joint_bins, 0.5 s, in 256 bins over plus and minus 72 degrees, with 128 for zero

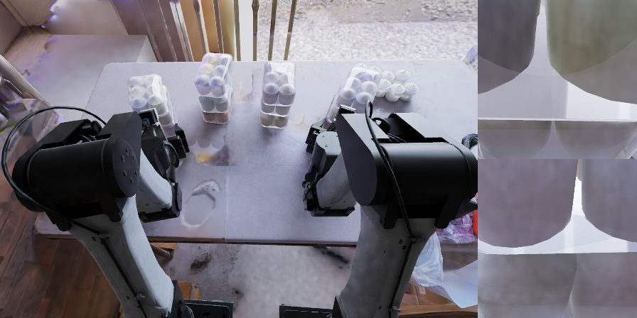R joints 3 126 35 77 26 5, 452 -200 26, 89 -39 -22, -40 -92 1, 75. L joints 13 122 29 78 -4 -1, 430 261 26, 92 28 -26, 29 -96 0, 75. Camera 62 14 560, 47 6 -88, 6 -100 -4

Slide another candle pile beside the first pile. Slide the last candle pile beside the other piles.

129 128 129 128 118 126 184 132 137 155 108 158 136 184
